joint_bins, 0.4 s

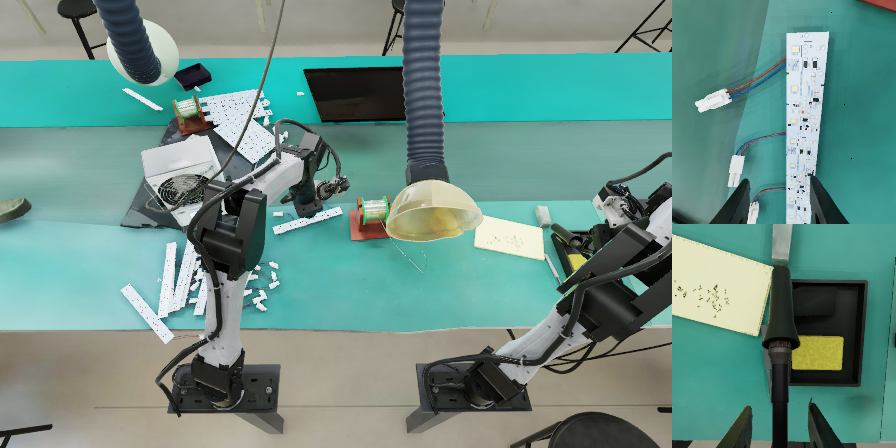R joints -53 104 88 -62 -16 -52, 266 -538 134, 34 1 -94, 1 -100 -1, 35. L joints -20 125 100 -53 -2 50, 444 106 46, 21 -2 -98, -92 -35 -19, 38. Camera -146 25 842, 56 1 -83, 0 -100 -1

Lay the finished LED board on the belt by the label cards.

139 56 37 196 136 151 100 128 131 126 132 128 127 106
